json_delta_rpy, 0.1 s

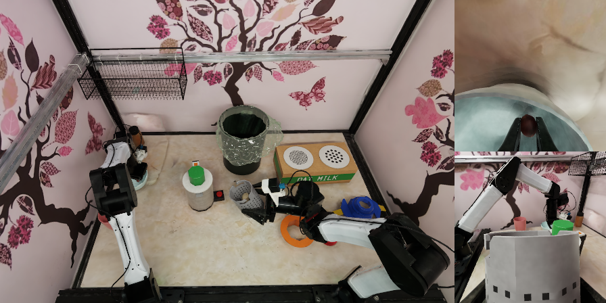R 247 0 222, 18 98 -2, 98 -18 -1, 76. L 473 448 28, 13 5 -99, -20 -98 -7, 17. Camera -132 62 905, 65 0 -76, -2 -100 -1

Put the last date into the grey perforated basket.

{"right": {"grip": 0.38}, "left": {"position": {"x": -3.6, "y": -8.6, "z": 15.8}, "rotation": {"roll": -0.6, "pitch": -0.1, "yaw": 0.2}, "grip": 0.14}}
